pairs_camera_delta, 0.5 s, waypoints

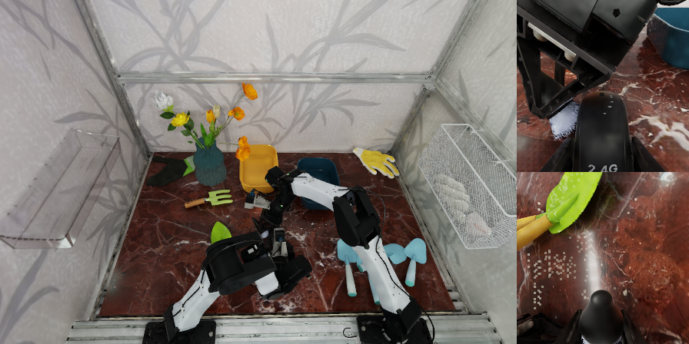R 11 200 973, -55 75 36, 9 -38 92, 35. L 63 246 953, -6 -51 86, 100 -4 5, 51. Camera 900, 1 -66 -75

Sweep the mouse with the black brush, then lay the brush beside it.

R: position x=-16 y=-8 z=-28 rotation rx=-3.5 ry=-4.2 rz=+1.8 grip=-35 | L: position x=-1 y=+2 z=+2 rotation rx=-0.8 ry=-0.4 rz=+0.9 grip=-41
